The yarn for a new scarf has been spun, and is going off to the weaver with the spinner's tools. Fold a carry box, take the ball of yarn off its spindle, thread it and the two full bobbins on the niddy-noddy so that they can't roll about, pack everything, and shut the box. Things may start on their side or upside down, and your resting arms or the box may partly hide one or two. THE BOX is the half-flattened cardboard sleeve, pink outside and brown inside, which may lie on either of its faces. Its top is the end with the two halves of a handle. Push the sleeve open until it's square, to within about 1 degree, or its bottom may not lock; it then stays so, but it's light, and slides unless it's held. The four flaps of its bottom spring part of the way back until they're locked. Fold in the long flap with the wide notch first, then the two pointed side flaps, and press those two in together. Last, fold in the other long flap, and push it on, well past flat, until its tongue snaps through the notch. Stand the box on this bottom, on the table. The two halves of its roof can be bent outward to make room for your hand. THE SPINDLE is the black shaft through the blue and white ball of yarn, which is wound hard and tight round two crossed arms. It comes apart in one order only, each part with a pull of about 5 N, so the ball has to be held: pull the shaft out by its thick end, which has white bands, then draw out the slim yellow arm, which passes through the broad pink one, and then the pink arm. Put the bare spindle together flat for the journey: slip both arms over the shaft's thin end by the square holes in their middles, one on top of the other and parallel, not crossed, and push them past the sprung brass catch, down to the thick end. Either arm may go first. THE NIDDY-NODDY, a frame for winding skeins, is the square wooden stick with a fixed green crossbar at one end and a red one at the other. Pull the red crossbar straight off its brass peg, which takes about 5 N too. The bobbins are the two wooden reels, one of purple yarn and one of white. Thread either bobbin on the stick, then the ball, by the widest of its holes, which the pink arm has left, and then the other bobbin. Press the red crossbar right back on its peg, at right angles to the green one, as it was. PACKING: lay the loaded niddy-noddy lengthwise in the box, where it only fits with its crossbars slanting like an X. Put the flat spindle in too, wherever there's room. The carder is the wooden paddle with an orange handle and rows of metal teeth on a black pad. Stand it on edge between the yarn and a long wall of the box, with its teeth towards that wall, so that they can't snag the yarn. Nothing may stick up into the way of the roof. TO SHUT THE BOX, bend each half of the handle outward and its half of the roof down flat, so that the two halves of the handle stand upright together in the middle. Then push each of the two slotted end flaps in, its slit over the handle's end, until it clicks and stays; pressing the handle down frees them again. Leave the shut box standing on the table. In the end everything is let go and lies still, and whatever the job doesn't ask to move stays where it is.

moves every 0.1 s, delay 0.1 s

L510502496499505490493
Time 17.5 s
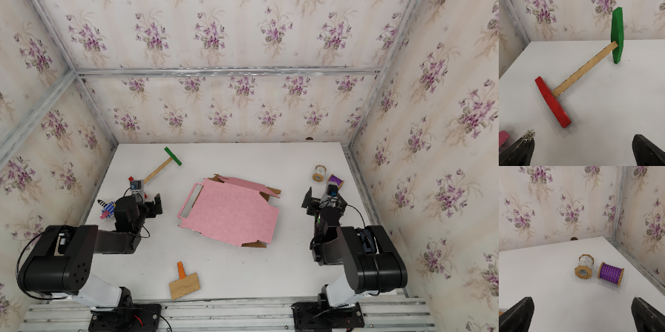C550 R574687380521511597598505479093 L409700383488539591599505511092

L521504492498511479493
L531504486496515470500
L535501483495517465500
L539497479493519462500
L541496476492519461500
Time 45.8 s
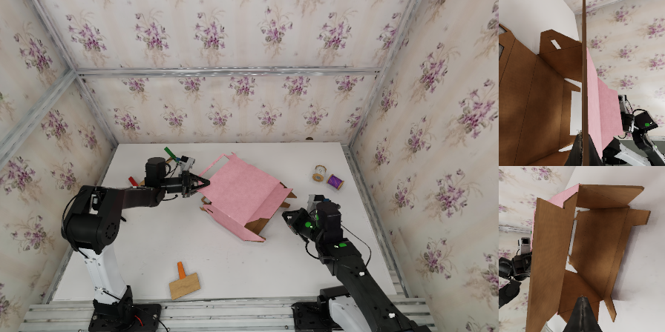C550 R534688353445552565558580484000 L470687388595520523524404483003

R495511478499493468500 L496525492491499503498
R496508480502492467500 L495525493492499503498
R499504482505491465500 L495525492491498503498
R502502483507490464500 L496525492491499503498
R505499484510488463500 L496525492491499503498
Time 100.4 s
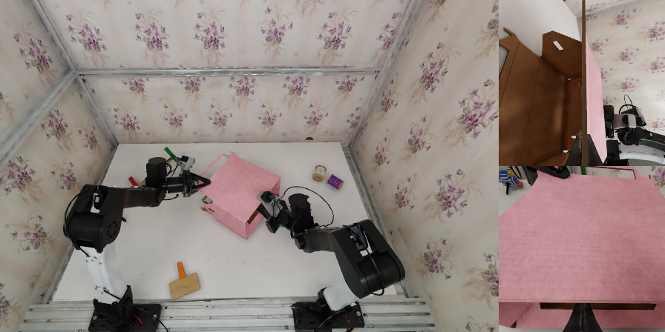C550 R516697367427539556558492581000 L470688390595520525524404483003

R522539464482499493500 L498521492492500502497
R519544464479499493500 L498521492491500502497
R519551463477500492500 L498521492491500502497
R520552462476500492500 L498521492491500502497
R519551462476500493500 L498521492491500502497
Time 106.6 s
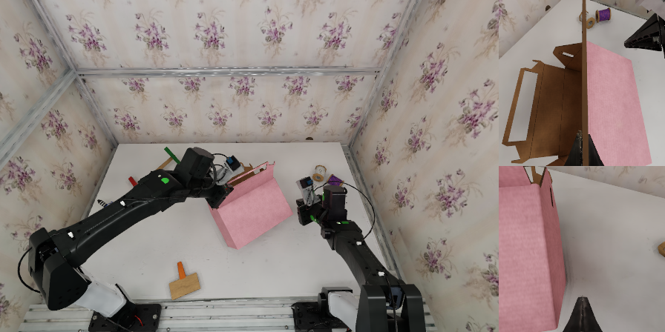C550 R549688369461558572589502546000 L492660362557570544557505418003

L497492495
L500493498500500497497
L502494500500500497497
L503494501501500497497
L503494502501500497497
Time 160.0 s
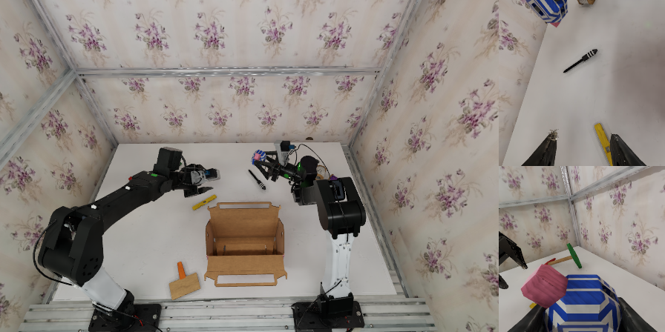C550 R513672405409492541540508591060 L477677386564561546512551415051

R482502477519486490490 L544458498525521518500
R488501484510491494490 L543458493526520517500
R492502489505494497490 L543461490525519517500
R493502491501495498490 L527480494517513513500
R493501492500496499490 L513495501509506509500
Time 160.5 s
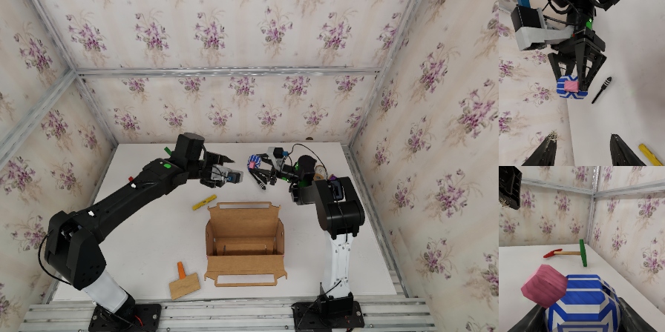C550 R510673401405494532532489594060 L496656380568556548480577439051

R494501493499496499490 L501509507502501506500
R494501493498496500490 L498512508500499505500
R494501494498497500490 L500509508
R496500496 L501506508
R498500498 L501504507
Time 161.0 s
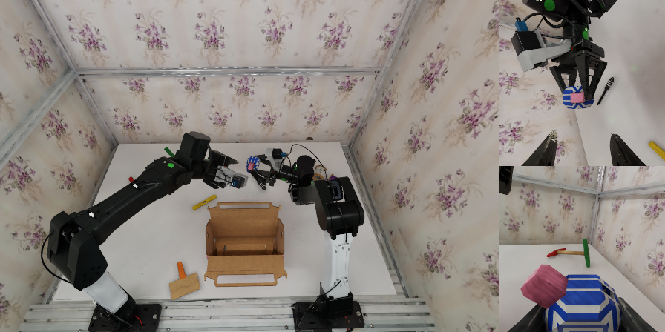C550 R508673400404494528529489595060 L496658380566559548474577441051

R500499499 L501501505
L500498503
L499497502
L499498501
L499500501
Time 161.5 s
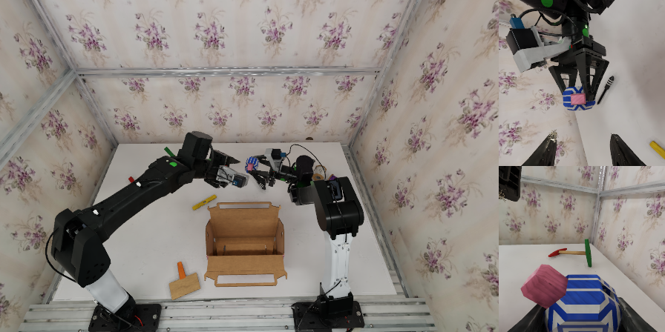C550 R508673399404495528529490595060 L496658381565559548474577441051

hold
hold
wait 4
L511506508499499498500
L520511515498498498500
L526514520497497497500
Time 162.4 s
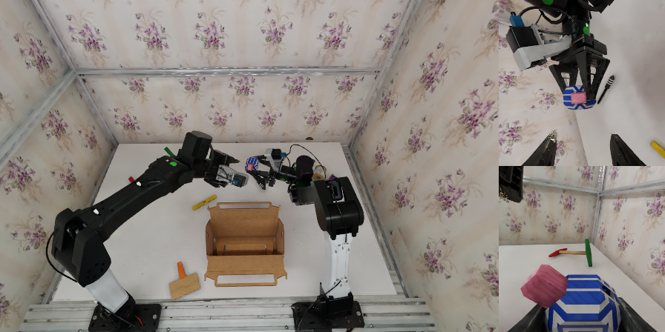C550 R508673399404495528529491595060 L497660384565559548475576440051

L520510515498497497500
L519505509499498497500
L519500507501499497500
L520499508501499497500
L515501505
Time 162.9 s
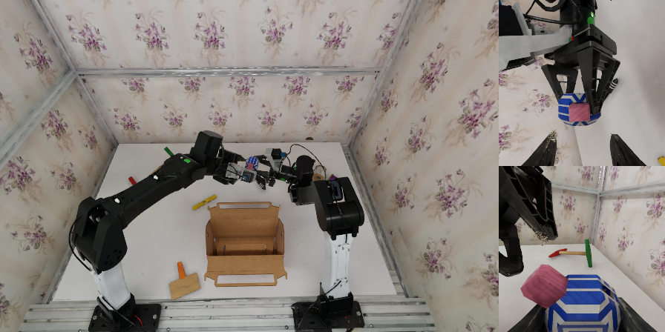C550 R508673399404494528529490595060 L503665389564559548477575438051

L513503504
L512501503
L513501504
L514502503
L513502503
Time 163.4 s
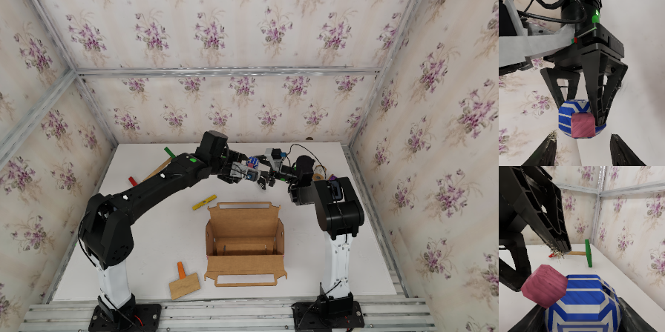C550 R508673399404494528529490595060 L505667391564560548477575437051

L513502503
L512501502
L510499501
L509498499
L508497499
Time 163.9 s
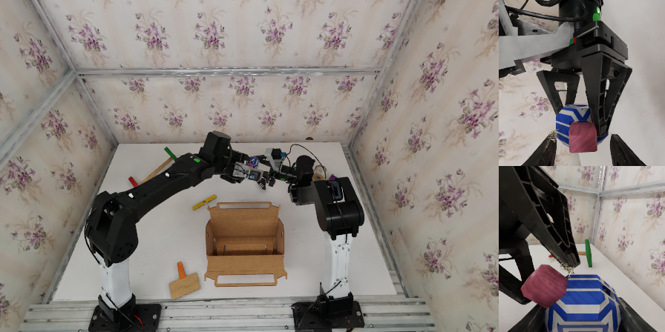C550 R508673399404494528529490595060 L507668393564560548477575437051

L508497499
L507497499
L506498499
L504499499
L501500500
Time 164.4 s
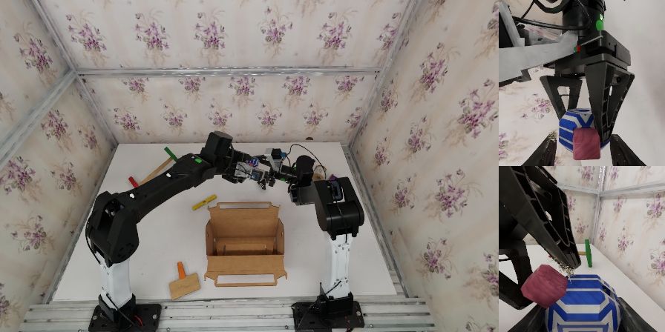C550 R508673399404494528529490595060 L509668392565559548478575438051

hold
hold
hold
L500501500500500500460
L500501500500500500460
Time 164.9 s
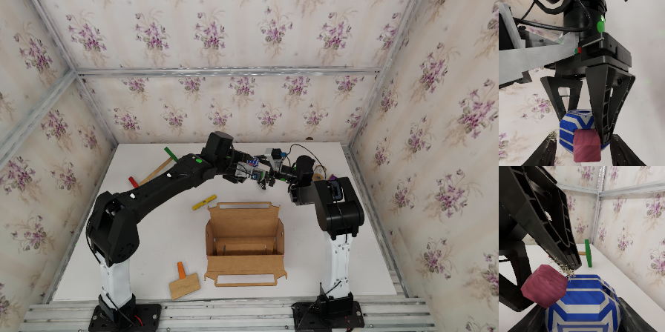C550 R508673399404494528529490595060 L509668392565559549479575438034

L500501500500500500466
L500499500501501500479
L500499500501501500479
L500499500501501500479
hold
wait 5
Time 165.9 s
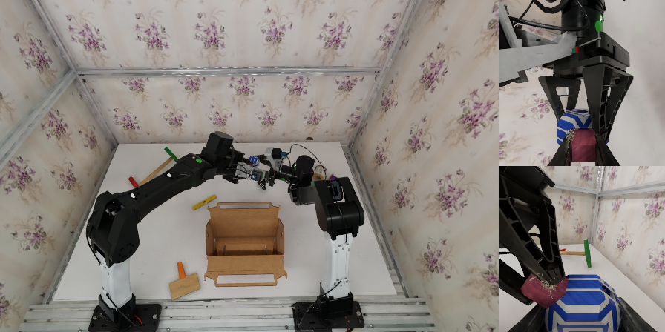C550 R508673400405494529530490595060 L509668392565559548478575438021

hold
R502505501498500500490 L502495499501501498490
R503508504497502499490 L504491497501502497490
R505512506495503499490 L505486496502502496490
R505515507493503499490 L507482494503503495490
R505519511493503499490 L506478490503503495490
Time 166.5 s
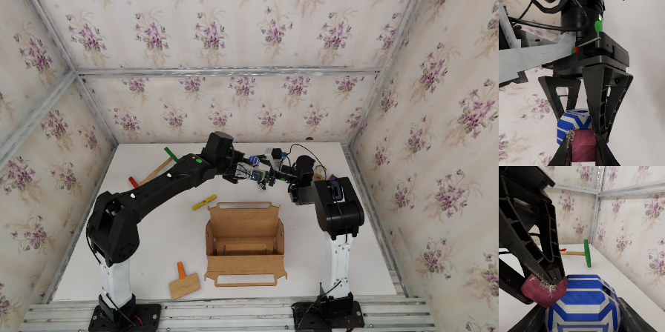C550 R508673400405494529530490595060 L509668392565559548478575438021

R506523515492504499490 L505474486503503495490
R507526520493504499490 L504471482503503495490
R508529524493503500490 L503467477503503495490
R509529523493504500490 L503467477502503495490
R511532525491506500490 L503463472501504495490
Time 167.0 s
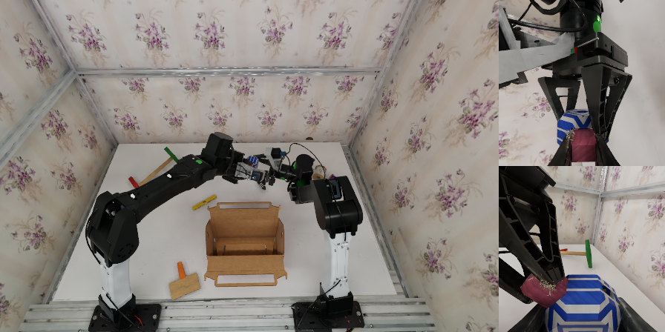C550 R508673401403494525526488596060 L508668393563558551479576439021

R513533527491508500490 L503460467501505495490
R514535529490508499490 L503458465501506495490
R515536528490509499490 L503459465500506494490
R518539530489511499490 L505458462499507494490
R520542531489512499490 L505457459499508494490
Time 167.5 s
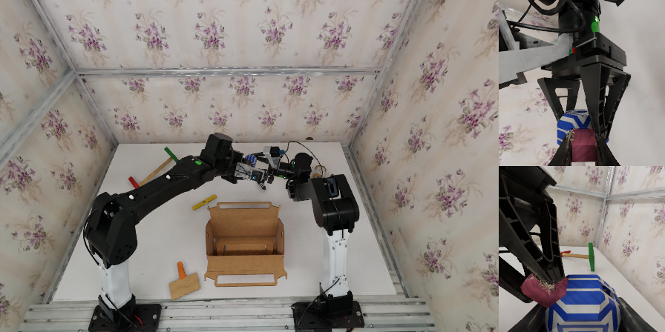C550 R506672401403493521522487597060 L507668393561558554479577440021

R521543534489512499490 L505456457498509493490
R522545535489513499490 L505454455498509493490
R523545535489514498490 L506453454498510493490
R525545535488515498490 L507453454498511493490
R526545535488515498490 L508453454498511493490
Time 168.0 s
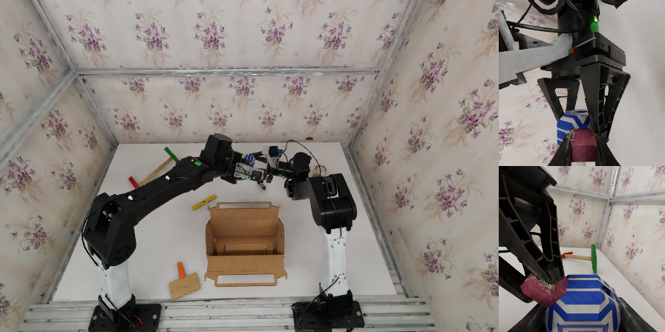C550 R505672401402492518519486597060 L506668393559558556480578440021

R526546535488515498490 L508454454498511493490
R526546534488515498490 L508454454497511493490
R526547534488516498490 L509455454497512492490
R526547534488516498490 L509455454497512492490
R526547534488516498490 L509455453497512493490
R526547534488516498490 L509455454497512493490
R525543528487516498490 L511459460498512492490
R524539524486517498490 L513462465498512492490
R524537520486517498490 L515464469498512492490
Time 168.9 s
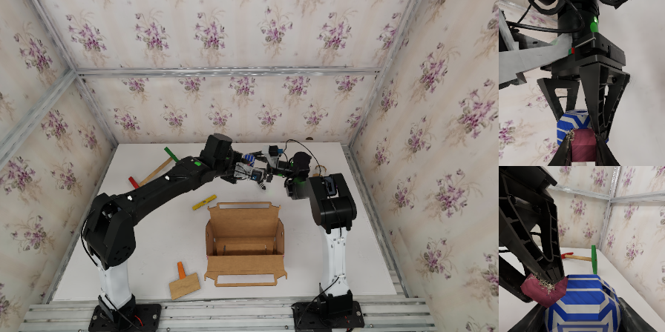C550 R505672401402492518519486597060 L506668393559558555480577440021

R523535521486517498490 L515463470499512492490
R522532521487516498490 L515463476500511491490
R520529521488515498490 L515464480501510491490
R519527519488515498490 L516465483501510491490
R518525518488515498490 L516466487502510492490
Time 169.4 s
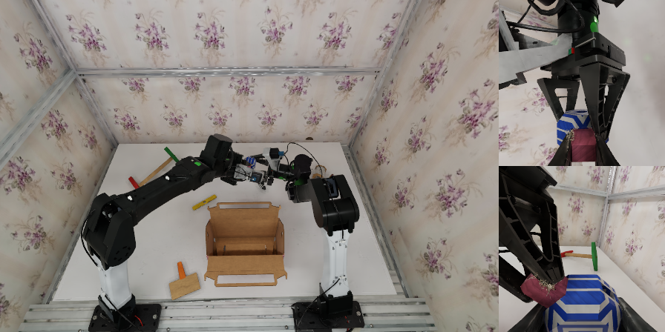C550 R506673399403493521522489597060 L507668391561559552479576438021

R517523517488514498490 L516468490502509492490
R515522516489513498490 L516469493503508492490
R513523516489512499490 L515471494503507492490
R511524516489511499490 L513472494503507492490
R511523516489510499490 L513471494503506493490
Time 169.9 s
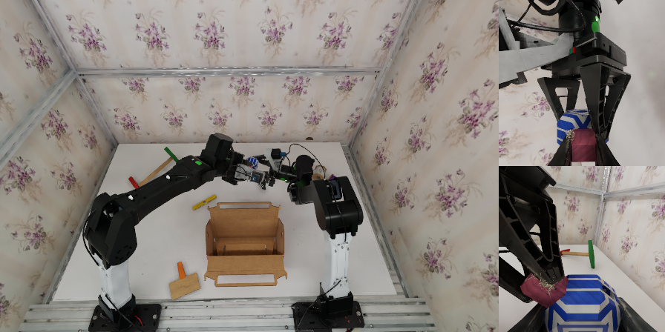C550 R508673399403494525526490596060 L508668391564559550478575438021

R510522516489510499490 L512470494503506493490
R510522516489510499490 L512469494504506493490
R510522516489510499490 L512470493504506493490
R509522515490509499490 L511471493504506493490
R509523515489508499490 L511473493503506493490
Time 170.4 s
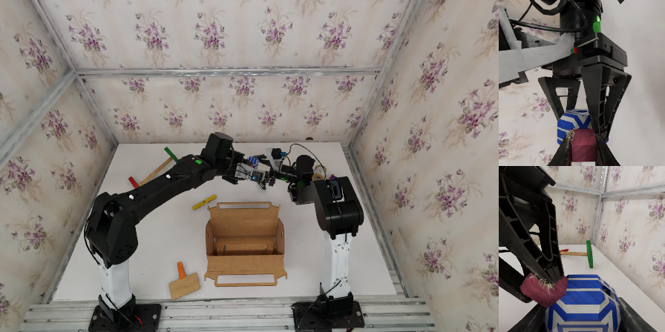C550 R508672399404494527528489596060 L508667391564559549478576438021

R508525514489508499490 L510476493503505494490
R507527513488507499490 L509478493503504494490
R506528513488507499490 L508481494503504495490
R505529512488507499490 L508482494503503495490
R504529512488506499490 L507483495503503495490
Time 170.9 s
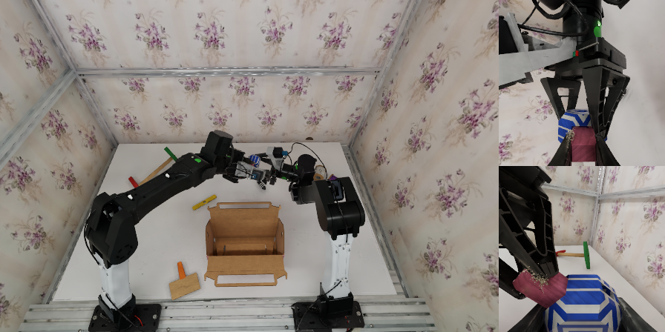C550 R510671400405493529530489595060 L509665391566558548478576439021

R503529511488506499490 L506484495502503496490
R502529510488505499490 L506485495503502496490
R502529510488505499490 L505485496503502496490
R500528507489503499490 L504489497502501497490
R500528507489503499490 L503490498502501498490
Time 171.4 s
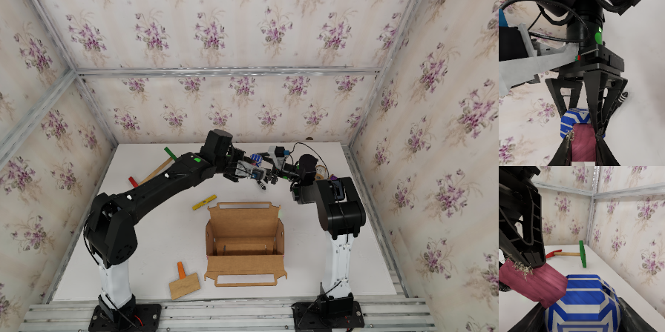C550 R511671401405493532532489594060 L510664391568556547478577440021

R500528507489503499490 L503491498502501498490
R499528507489503499490 L504491498502499499490
R499528507489503499490 L504492498502498500490
R499529507488503499490 L505492499503497501490
R499529507488503499490 L505493499503496501490
R499530507488503498490 L505493499502496501490
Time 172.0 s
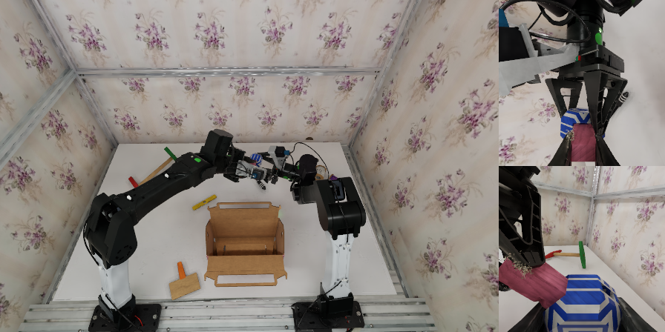C550 R511671402405493532532488594060 L511663390567556548478577440021

R498530506487503498490 L504494499501497501490
R498530507487503498490 L504494499
R498531507487503498490 L503495500
R498532507487503498490 L503496500
R498533507487503498490 L503496500
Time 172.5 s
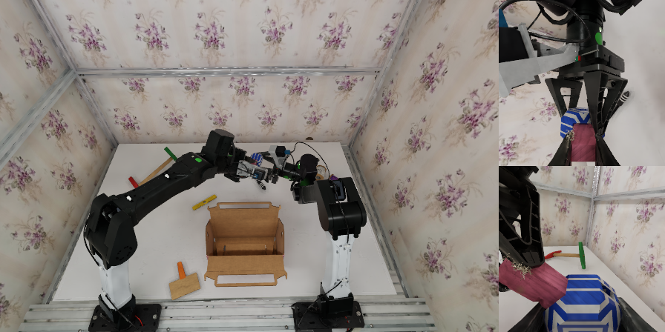C550 R512670401405493532532488594060 L511662390567556549478577440021

R498533507487503498490 L503496500
R498533507487503498490 L503496500
R498533507487503498490 L503496501500499500490
R498533507487503498490 L502495501498500499490
R498533507487503498490 L501494502496501498490
R498534507487503498490 L501495503495502498490
R498536508487503498490 L501497503495502497490
R499538509488503497490 L502500503495502497490
R499540509488504497490 L503502504496501497490
